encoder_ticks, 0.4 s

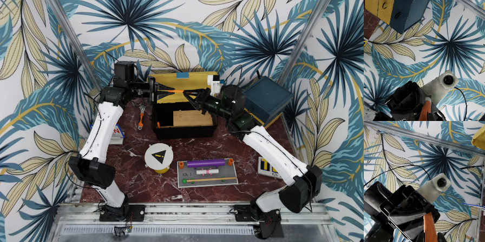R joints 34 82 82 -1 -23 72, 349 7 426, 54 84 -4, 20 -18 -96, 10. L joints -14 97 112 -45 61 -96, 370 66 421, 20 -95 -26, 58 -9 81, 10. Camera -146 11 974, 56 2 -83, 0 -100 -2
2430,2984,2977,2032,1784,2872,10,1893,3150,3321,1538,2737,954,10

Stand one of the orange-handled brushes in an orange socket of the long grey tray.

2429,2982,2978,2031,1778,2865,0,1890,3156,3335,1514,2738,969,0
